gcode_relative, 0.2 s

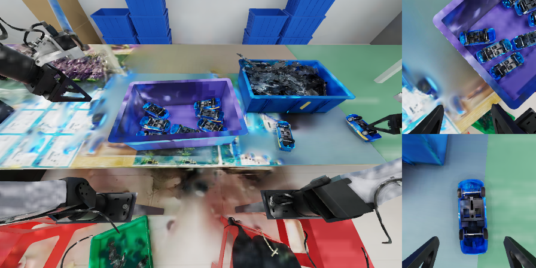R 257 -716 84, 50 4 -87, 9 -100 1, 87. L 275 340 224, 35 -30 -89, -63 -78 1, 64. Camera -23 -1 458, 55 -1 -84, -2 -100 1

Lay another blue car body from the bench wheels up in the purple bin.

T1 G91 G1 X7.1 Y-4.6 Z-8.3 A-0.9 B-0.5 C1.2 S87.6
T2 G91 G1 X0.0 Y0.0 Z0.0 A0.0 B0.0 C0.0 S63.8
